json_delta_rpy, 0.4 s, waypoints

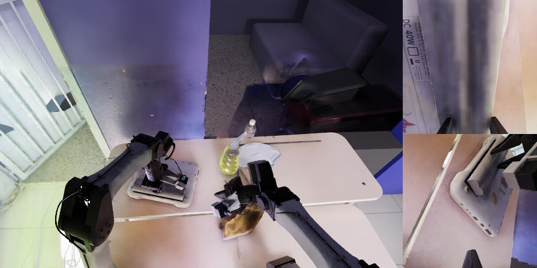R 248 -92 123, 33 72 -61, 66 29 70, 0. L 310 126 73, -3 0 -100, -97 24 3, 36. Camera -92 -4 800, 68 -5 -73, -5 -100 2

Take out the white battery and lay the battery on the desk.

{"right": {"position": {"x": -0.1, "y": 0.0, "z": 0.1}, "rotation": {"roll": 0.2, "pitch": 0.0, "yaw": 0.3}}, "left": {"position": {"x": -0.1, "y": -1.2, "z": 17.4}, "rotation": {"roll": -0.3, "pitch": -1.4, "yaw": 0.2}, "grip": 0.32}}
